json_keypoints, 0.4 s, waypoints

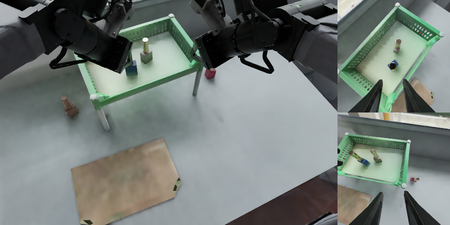R 416 -124 232, 56 38 -74, 55 -84 -1, 45. L 413 67 219, 47 -28 -84, -50 -86 1, 44. Camera 21 -6 629, 50 -6 -86, -7 -100 3
{"right": {"points": [348.9, -168.7, 320.8, 398.1, -96.5, 232.3, 433.7, -150.7, 231.6]}, "left": {"points": [356.4, 100.2, 319.5, 396.5, 38.9, 219.1, 428.8, 94.5, 218.7]}}

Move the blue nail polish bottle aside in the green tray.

{"right": {"points": [348.9, -168.6, 320.8, 397.9, -96.2, 232.3, 433.8, -150.9, 231.6]}, "left": {"points": [377.1, 89.8, 299.2, 420.1, 26.5, 201.3, 453.1, 82.0, 201.2]}}
